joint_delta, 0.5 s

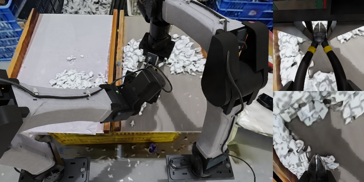R joints 22 108 93 -72 4 48, 342 -98 527, 8 -3 -100, -43 -90 0, 25. L joints -61 86 43 2 -32 -22, 268 -63 517, 77 -30 -56, -40 -92 -6, 72. Camera -87 -2 1063, 49 -4 -87, -3 -100 3

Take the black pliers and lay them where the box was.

R502497495498504496535 L506496500505521494478
